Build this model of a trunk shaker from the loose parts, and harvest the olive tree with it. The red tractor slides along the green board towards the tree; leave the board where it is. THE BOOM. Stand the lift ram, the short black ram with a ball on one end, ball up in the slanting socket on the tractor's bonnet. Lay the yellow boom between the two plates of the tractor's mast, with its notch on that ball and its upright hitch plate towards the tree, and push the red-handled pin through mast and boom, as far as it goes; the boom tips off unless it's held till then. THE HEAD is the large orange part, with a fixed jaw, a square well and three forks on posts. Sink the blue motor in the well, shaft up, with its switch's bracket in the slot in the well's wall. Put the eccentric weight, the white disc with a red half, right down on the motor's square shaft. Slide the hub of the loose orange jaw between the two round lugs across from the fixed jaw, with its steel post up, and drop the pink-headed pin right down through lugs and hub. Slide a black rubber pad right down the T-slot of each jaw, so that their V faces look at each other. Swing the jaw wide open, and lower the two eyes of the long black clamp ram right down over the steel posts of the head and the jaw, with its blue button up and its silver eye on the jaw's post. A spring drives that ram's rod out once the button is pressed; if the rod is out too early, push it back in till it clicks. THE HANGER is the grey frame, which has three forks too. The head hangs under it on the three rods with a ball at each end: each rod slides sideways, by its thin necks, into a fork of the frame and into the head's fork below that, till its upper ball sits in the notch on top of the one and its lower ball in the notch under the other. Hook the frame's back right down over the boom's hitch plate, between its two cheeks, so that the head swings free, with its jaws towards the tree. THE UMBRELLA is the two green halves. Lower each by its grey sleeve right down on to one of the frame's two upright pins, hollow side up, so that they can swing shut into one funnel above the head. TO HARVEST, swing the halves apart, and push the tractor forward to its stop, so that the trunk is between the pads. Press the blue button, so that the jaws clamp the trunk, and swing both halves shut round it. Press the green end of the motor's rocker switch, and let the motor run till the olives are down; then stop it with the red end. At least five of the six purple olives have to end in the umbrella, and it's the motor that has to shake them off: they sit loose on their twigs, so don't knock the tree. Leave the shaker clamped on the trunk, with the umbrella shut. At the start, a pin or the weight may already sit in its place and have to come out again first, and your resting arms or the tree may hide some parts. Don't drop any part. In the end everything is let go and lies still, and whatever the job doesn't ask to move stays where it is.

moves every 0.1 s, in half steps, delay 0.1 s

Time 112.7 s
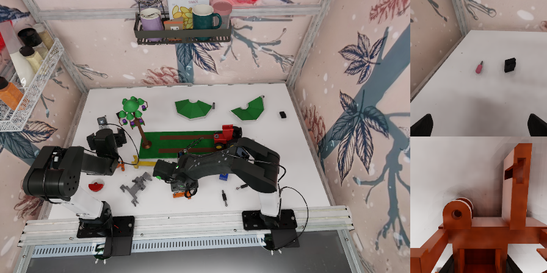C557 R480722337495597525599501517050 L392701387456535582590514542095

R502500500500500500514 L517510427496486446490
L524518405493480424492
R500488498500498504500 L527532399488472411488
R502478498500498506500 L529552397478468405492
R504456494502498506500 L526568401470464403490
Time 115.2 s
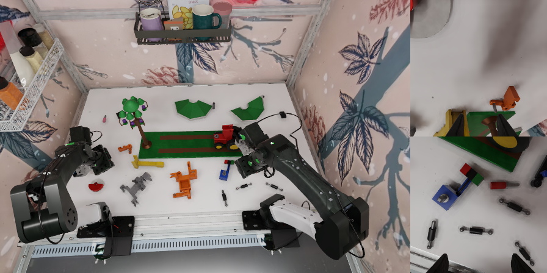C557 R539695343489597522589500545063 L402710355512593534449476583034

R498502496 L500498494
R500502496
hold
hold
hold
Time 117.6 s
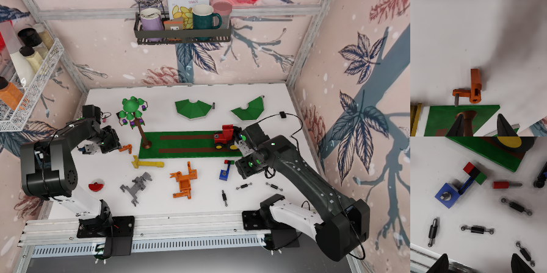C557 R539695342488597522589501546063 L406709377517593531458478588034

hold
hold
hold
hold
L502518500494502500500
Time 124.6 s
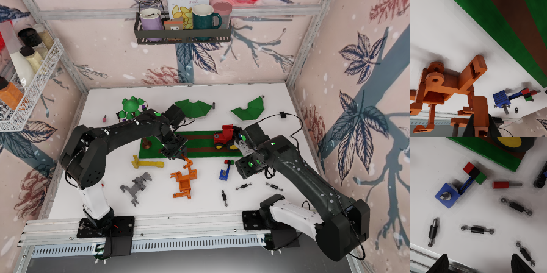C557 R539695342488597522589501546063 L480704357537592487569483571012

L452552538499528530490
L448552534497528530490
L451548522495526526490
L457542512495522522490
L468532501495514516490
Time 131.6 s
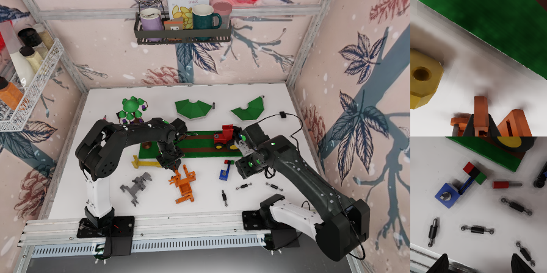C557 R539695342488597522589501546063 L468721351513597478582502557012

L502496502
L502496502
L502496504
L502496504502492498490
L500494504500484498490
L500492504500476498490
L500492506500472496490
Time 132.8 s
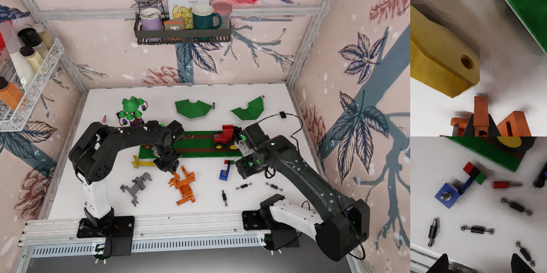C557 R539695342488597522589501546063 L466720349514597480570504572012

L518492501502494494490
L516496503502496492490
L516498505504498492490
L514500507504498492490
L514502507502500494490
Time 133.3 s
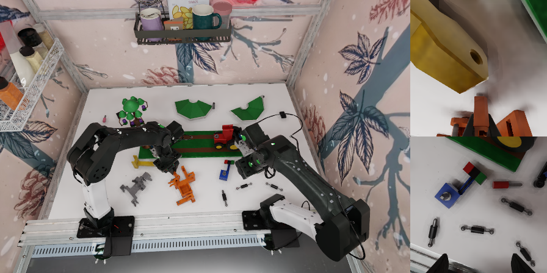C557 R539695342488597522589501546063 L467720348516597481568503574012

L514504507
L514506509
L514506507
L512506507
L510506504
L510506502
L508506500
L506504498
L506504496
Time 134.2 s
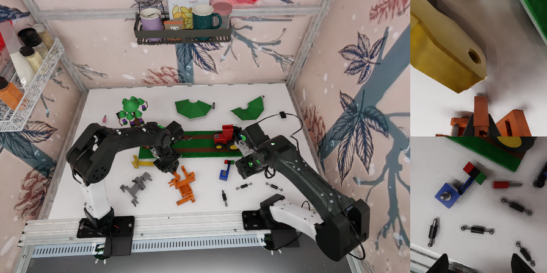C557 R539695342488597522589501546063 L467720348516597482568502574012

L504504494
L502502494
L502502494
L500502492
L500502492
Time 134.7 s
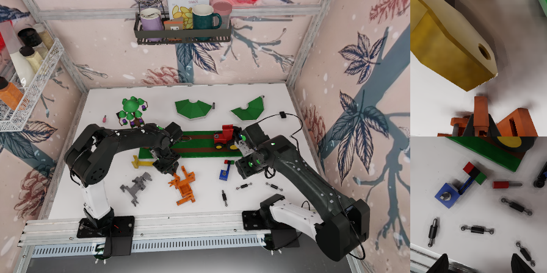C557 R539695342488597522589501546063 L467720347518597481568502574012

L498502492
L500502492
L500502494
L498502492
L500502496
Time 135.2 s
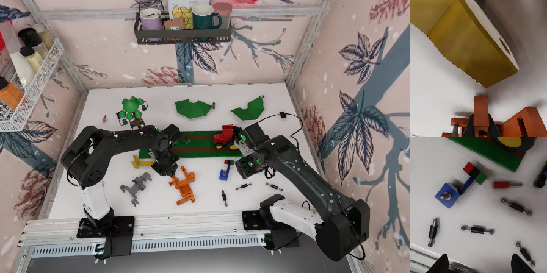C557 R539695342488597522589501546063 L466720345518597481568502574012

hold
L504502502
L504502502
L504502502
L504502502
L504502502
L504502502
L504502504
L502502504
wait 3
L500502500502496500490
L500502496502492500490
L500502494502490500490
L498502490500488500490
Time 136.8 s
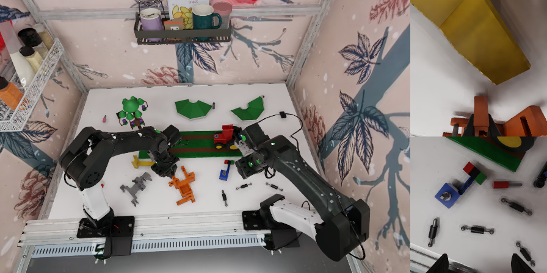C557 R539695342488597522589501546063 L466720344519597482566501575012

L498502492500490500490
L498502494
L498502494
L498502494
L498502494
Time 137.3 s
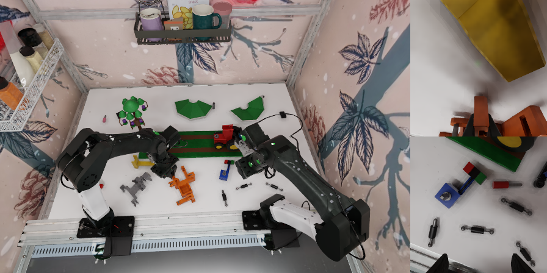C557 R539695342488597522589501546063 L466720343520597484563500578012

L498502494
L498502496
L496502496
L496502496
L496502496
L496502496
L496502496
L496502496
L496502496
L494502496498502504490
L494502496
L494502496
L494502496
L494502496
L494502496
L494502498
L494502498
L496502498
L496502498
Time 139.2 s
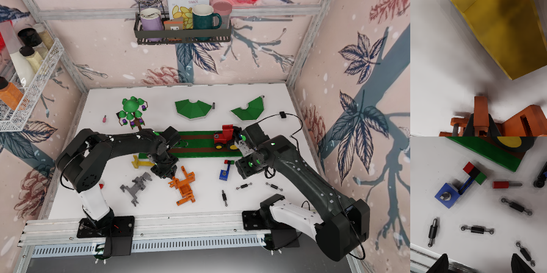C557 R539695342488597522589501546063 L466720343520597484563500578012

hold
hold
hold
L498502502500500500521
L498502502500500500521
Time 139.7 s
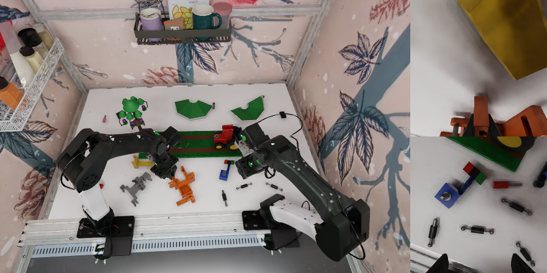C557 R539695342488597522589501546063 L465720343519597483563501578013

L500502502500500500517
L510492508504500494500
L514490511506498492500
L516490511506498492500
L516490511506498492500
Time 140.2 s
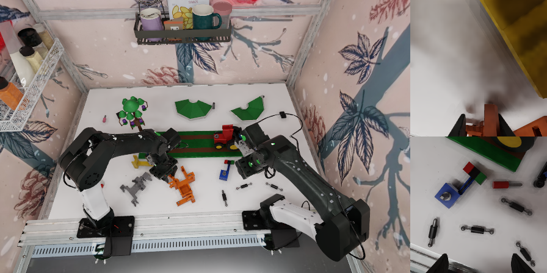C557 R539695342488597522589501546063 L464722341515597481563506577031

L514490511504498492500
L510480508506498490500
L506472506508498490500
L502460506508498490500
L498454504506498492500
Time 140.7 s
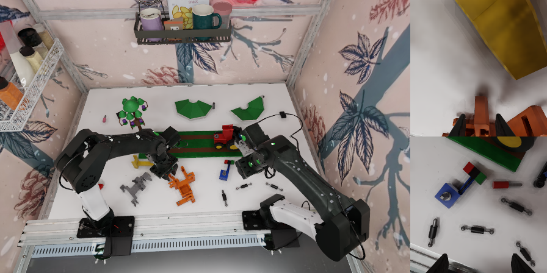C557 R539695342488597522589501546063 L465718343520597486563498577031

L469442487506500498500
L441432467508504506500
L398428451517510515500
L365438440523514525500
L336452449534522536500
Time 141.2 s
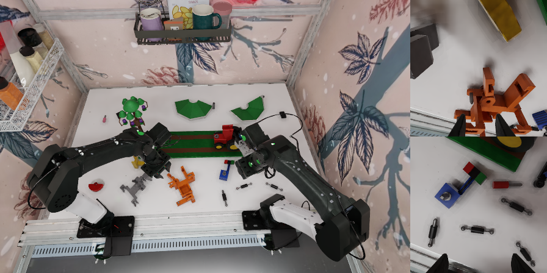C557 R539695342488597522589501546063 L456704338521598498566487574031

L325460466544526544500
L322470502554534552500
L323476528559538559500
L329488564561540563500
L340492589563544565500
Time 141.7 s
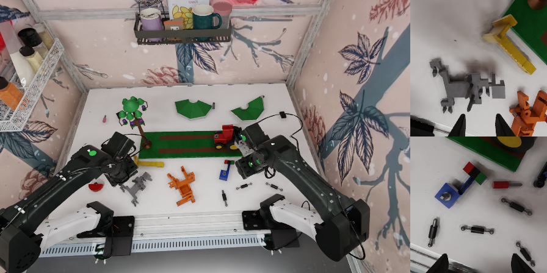C557 R539695342488597522589501546063 L423697336501595532578480559031

L361496618561546561500
L379494643562550557500
L398492666560548551500
L414488680560548545500
L423484693558546537500
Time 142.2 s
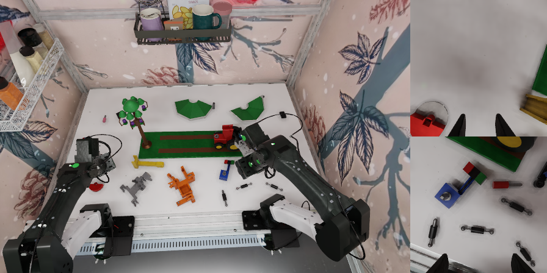C557 R539695342488597522589501546063 L398704354483581556591491540031

L425476699560540535500
L427470703559534531500
L429458707561530529500
L428450715559524525500
L426452711553518522500
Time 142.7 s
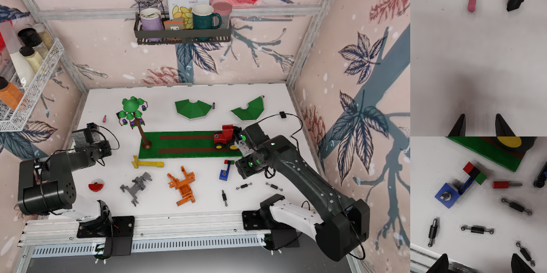C557 R539695342488597522589501546063 L385715384486571569597496524031

L436460681543512518500
L445470654535510516500
L457474612528506511500
L464482586522506509500
L476482555518504507500
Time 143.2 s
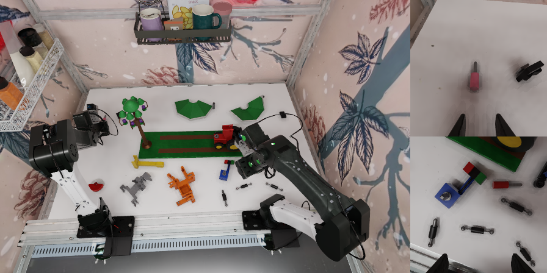C557 R539695342488597522589501546063 L377715410486559579598499518031

L480480537516502507500
L485480525514502505500
L487480523512502505500
L487482521512502505500
L487482521512502505500
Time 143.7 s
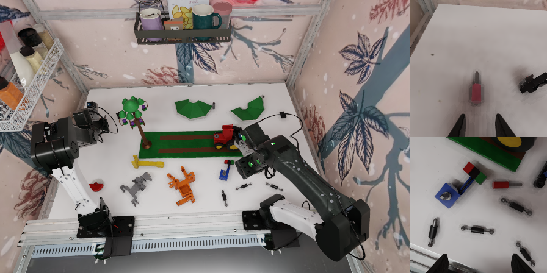C557 R539695342488597522589501546063 L376714412486558580598500518031

L487484519510502504500
L491488514508502502500
L496492508
hold
hold
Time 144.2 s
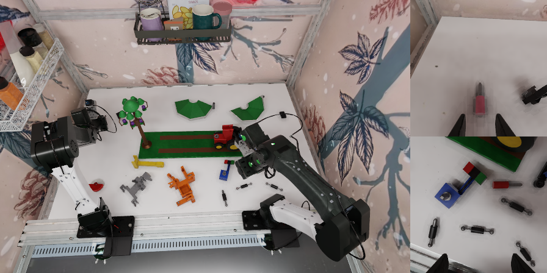C557 R539695342488597522589501546063 L374712415486553583599500517031

L500504498
L500504498
L500504498
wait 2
L498516506498498500500
L495528514496498500500
L495524514
L497522514496498500500
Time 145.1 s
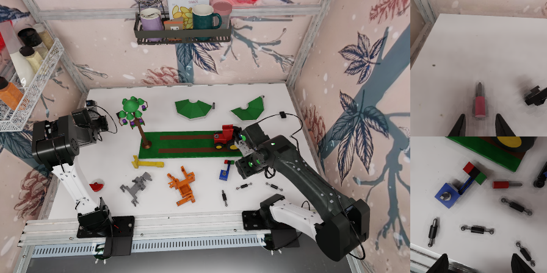C557 R539695342488597522589501546063 L374716416486555582599500517031

L497516514
L499518516
L502516510
L502512508498500500500
L499506512
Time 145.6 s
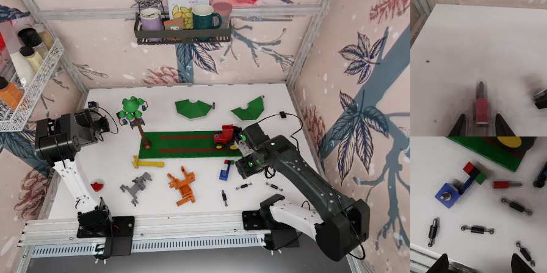C557 R539695342488597522589501546063 L374720417487556581599500517031

L501508514
L502516510498500500500
L504518508
L504510508
L504502506
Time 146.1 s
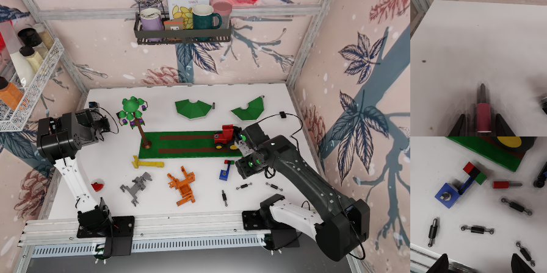C557 R539695342488597522589501546063 L373723419487557581599500517031

L504498504
L506498504
L506498504
L506498504
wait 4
L502500500498500500475
L500500500498498500475
L500500500498498500488
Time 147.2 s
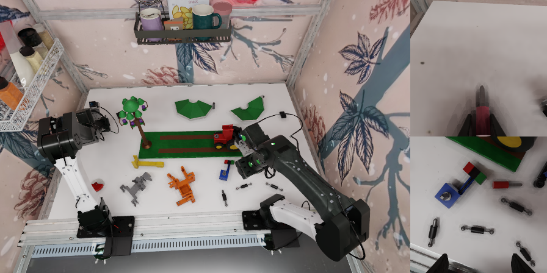C557 R539695342488597522589501546063 L373722420487556581599500516012

L500504496498498498495
L500504496498500498495
L500504496498500498495
L500504496
hold
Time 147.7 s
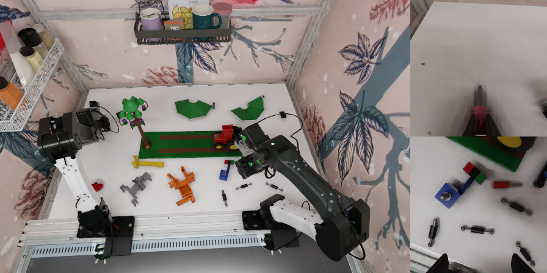C557 R539695342488597522589501546063 L373722420486557581599500517012

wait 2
L500478498
L500454498
L502432496
L502410496
L509408486502500500490
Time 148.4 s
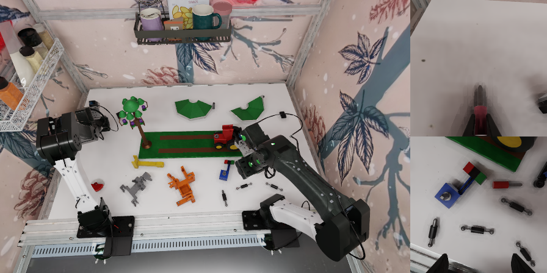C557 R539695342488597522589501546063 L374718419487560579599499517012

L517418475498500498490
L526442457494500496490
L535462443490500492490
L539478434486500491490
L539482432486498489490
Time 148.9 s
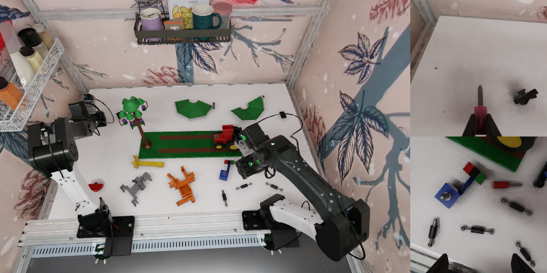C557 R539695342488597522589501546063 L377706412488562578599498517012

L537478434488498489490
L537476434488498489490
L539478430488500489490
L539480426488500489490
L542484420489500487490
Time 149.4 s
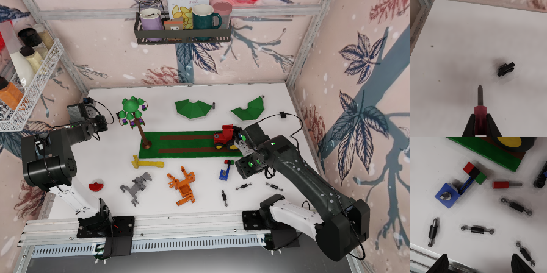C557 R539695342488597522589501546063 L383702401491567574598493518012

L544484418489498487490
L550486412487500483490
L554486408487500481490
L559490401485500477490
L563494393485500475490
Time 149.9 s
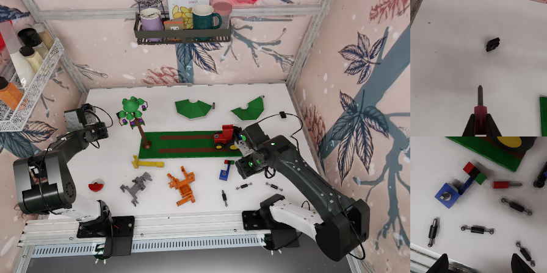C557 R539695342488597522589501546063 L391697385495572570597487521012

L573496385483500471490
L580498379481502467490
L594498372480504459490
L602502364476504453490
L620502359468508447490
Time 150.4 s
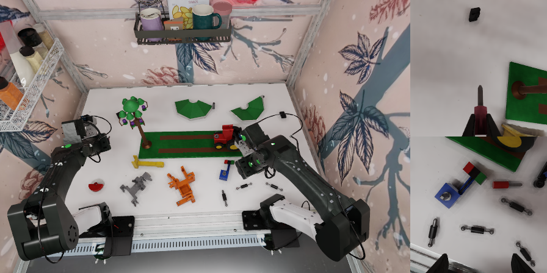C557 R539695342488597522589501546063 L402692367506575566594473521012

L633502358463514440490
L641498358453520440490
L641494358445526441490
L639482358432532453490
L634468360426538461490
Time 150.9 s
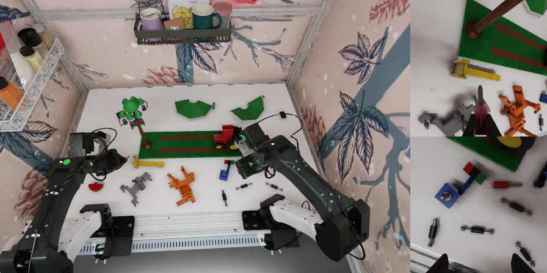C557 R539695342488597522589501546063 L429688342541580543584448517012

L620466369419540480490
L606476377412538498490
L594490408413534522490
L587498436420528540490
L573512479438514547490
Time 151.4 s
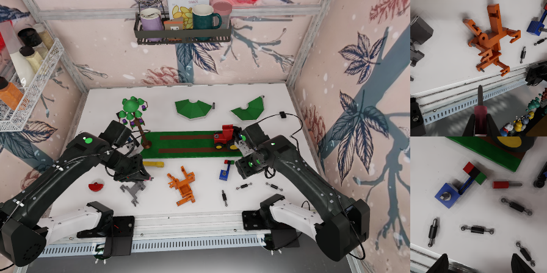C557 R539695342488597522589501546063 L455683324544588484589457513012

L556524511454504550490
L531524525472494543490
L521524533480490535490
L509524528487488529490
L505524530487488525490
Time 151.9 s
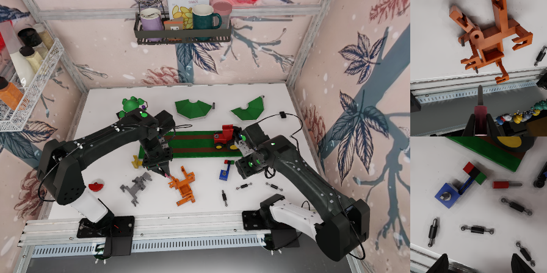C557 R539695342488597522589501546063 L467690333524591467596481519012

L503524532489488524490
L500526534489488522490
L495528520489492520490
L490530506489494516490
L486532495491496514490
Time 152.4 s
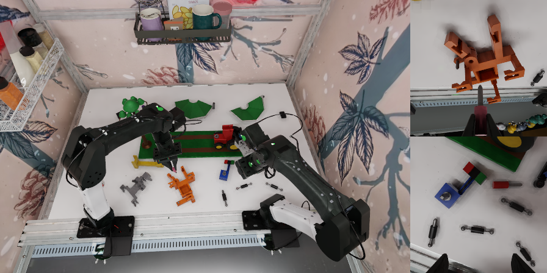C557 R539695342488597522589501546063 L471696340517592464597491524012

L488532491491498512490
L487538487491500512490
L487544481489500512490
L485544479487500511490
L487542479489502512490
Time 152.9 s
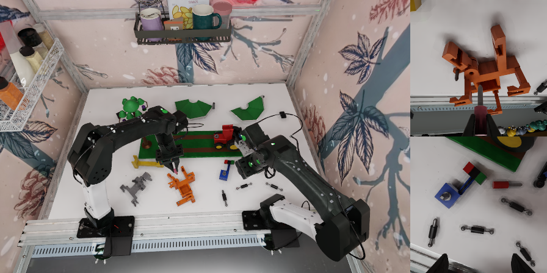C557 R539695342488597522589501546063 L472702341516592463597493525012

L487530481490502510490
L487520481492502510490
L485510481492500510490
L483508479492500510490
L483506477492500510490
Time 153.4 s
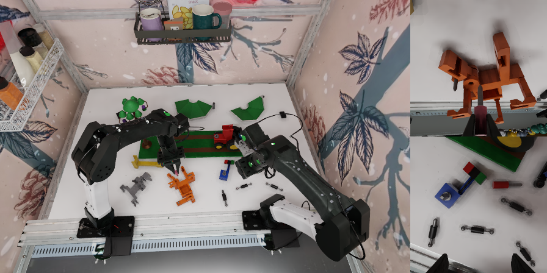C557 R539695342488597522589501546063 L472705341515591463597494524012

L483506477492500510490
L485506479492502508490
L487502483494500506490
L490500490496500506490
L492500494
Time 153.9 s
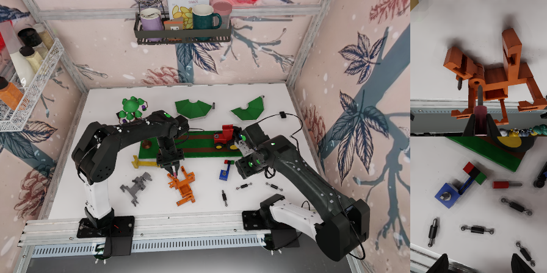C557 R539695342488597522589501546063 L471706339513591460597497524012

L496498498
hold
hold
hold
hold
